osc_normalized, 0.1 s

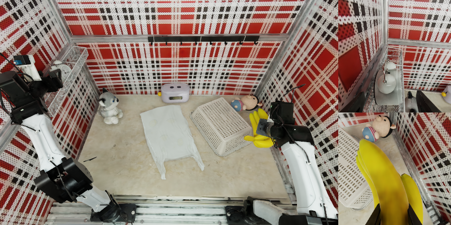R 300 -381 277, 57 -33 -75, -39 -91 11, 32. L 427 539 478, 99 9 -8, 10 -99 5, 75. Camera -104 40 893, 62 2 -78, 2 -100 -1

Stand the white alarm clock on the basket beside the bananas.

[0.050, 0.024, -0.003, 0.002, 0.003, 0.006, 1.00, 0.026, 0.003, -0.008, -0.004, 0.003, -0.002, -0.59]
